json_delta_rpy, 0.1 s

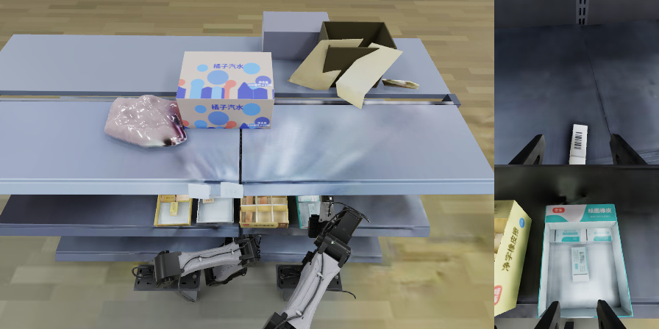R 179 -270 91, 70 0 -71, 0 -100 0, 34. L 193 46 -313, 84 -13 -53, -15 -99 1, 61. Camera -169 -17 971, 54 -1 -84, 0 -100 1

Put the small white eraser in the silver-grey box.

{"left": {"position": {"x": 0.9, "y": -0.9, "z": -6.1}, "rotation": {"roll": -0.1, "pitch": -0.5, "yaw": 0.1}, "grip": 0.67}}
